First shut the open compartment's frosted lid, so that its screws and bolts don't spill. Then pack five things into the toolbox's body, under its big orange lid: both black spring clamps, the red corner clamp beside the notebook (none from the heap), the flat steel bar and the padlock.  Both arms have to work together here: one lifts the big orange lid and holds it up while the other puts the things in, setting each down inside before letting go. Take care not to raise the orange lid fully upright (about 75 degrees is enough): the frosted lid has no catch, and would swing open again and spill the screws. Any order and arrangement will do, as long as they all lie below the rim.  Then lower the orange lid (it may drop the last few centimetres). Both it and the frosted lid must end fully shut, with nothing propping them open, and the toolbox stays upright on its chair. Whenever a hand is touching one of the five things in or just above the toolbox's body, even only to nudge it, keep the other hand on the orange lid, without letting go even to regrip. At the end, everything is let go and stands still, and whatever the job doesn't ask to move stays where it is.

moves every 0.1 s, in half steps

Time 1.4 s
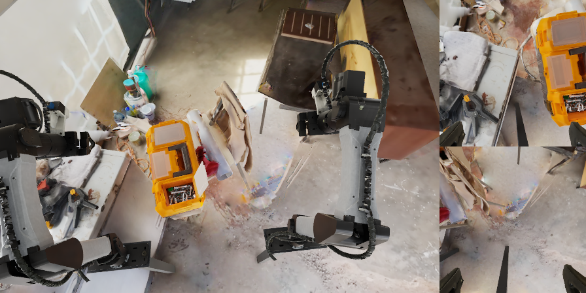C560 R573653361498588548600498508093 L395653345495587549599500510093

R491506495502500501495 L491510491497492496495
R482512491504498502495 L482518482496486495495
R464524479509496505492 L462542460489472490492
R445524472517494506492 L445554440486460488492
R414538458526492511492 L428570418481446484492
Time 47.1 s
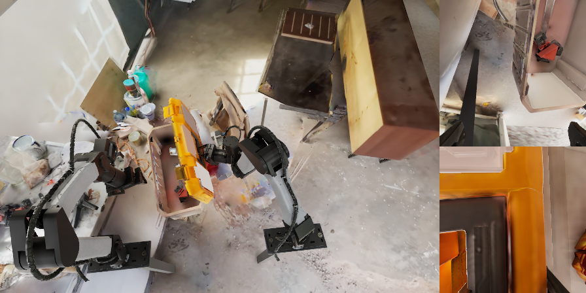C560 R472728379407525528529595509052 L417713334522597506591477535092

L332468463488470519500
L332468467490470520500
L333474470488470519500
L335482471488470519500
L351492475489476517500
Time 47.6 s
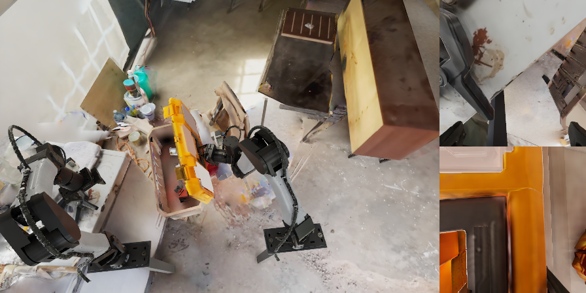C560 R472728379407525528529595509052 L381710329509599505577490562092

L367500479493480514500
L398504483494486511500
L418506489496488507500
L449500498499496506500
L471494503
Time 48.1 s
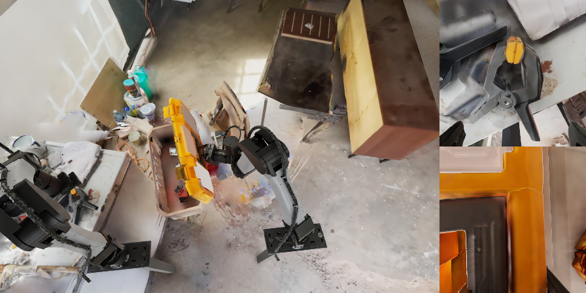C560 R472728379407525528529595509052 L364713325505600500569497572092

L487490507504504505500
L492488507504502505500
L492488507
L493488505
L493488505
L494490503
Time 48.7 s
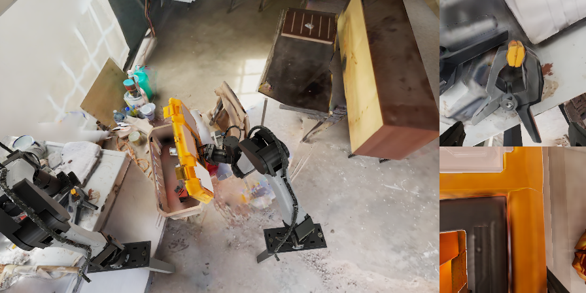C560 R472728379407525528529595509052 L363712326504600500570497571092

L496492503
L497494501
L497494501
L497494501
L499494502
hold
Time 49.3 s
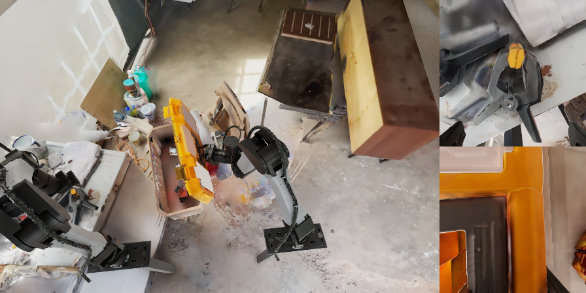C560 R472728379407525528529595509052 L362711326503600502570497571092

hold
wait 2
L498520504502506501500
L495538506503510504500
L497558505504510502500
L502572501500506500500
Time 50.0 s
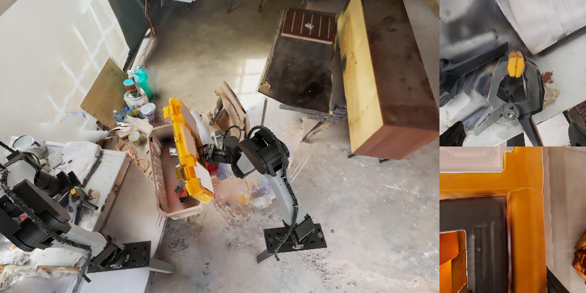C560 R472728379407525528529595509052 L361714327500600504572497569092

L504578500
L506582501
L512576495495502493500
L514566491493502492500
L513548493495502493500
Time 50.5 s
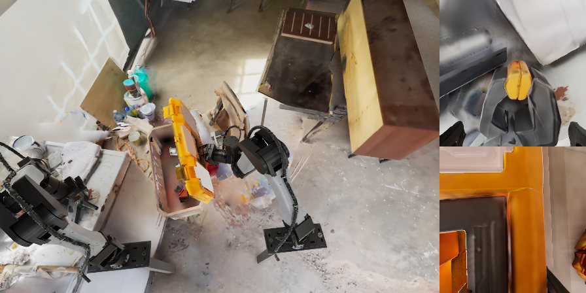C560 R472728379407525528529595509052 L361725327501600503573497569092

L513536493497502494500
L513528493497502494500
L514526491495502493500
L516526490495502493494
L517526489493502492494
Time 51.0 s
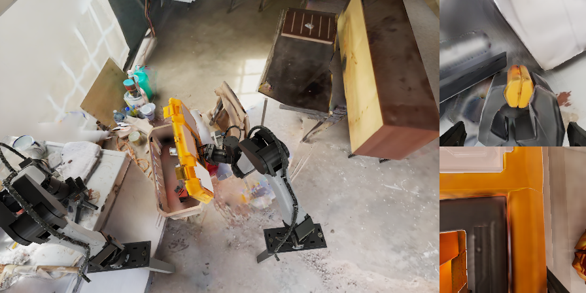C560 R472728379407525528529595509052 L361726327501600503573497568089

L516522490495500493488
L510512494496500495488
L505504498498500499488
L500500500500500500488
L500500500500500500488
